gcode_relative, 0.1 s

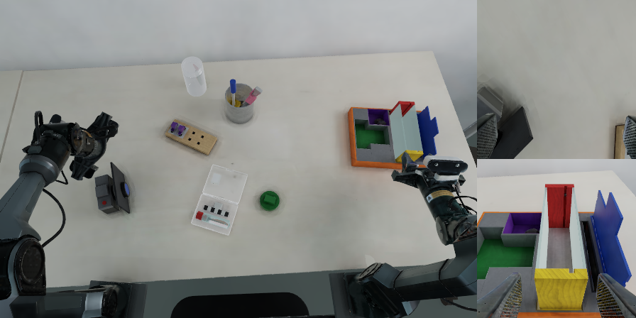R 306 -480 104, 90 -11 -42, -12 -99 -1, 58. L 362 329 136, 35 7 -93, 83 -49 27, 98. Camera 10 -5 860, 39 -1 -92, -5 -100 -1

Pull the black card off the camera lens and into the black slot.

T1 G91 G1 X0.0 Y0.0 Z0.0 A0.0 B0.0 C0.0 S58.5
T2 G91 G1 X-7.2 Y4.6 Z-0.5 A-2.6 B1.8 C2.5 S99.4
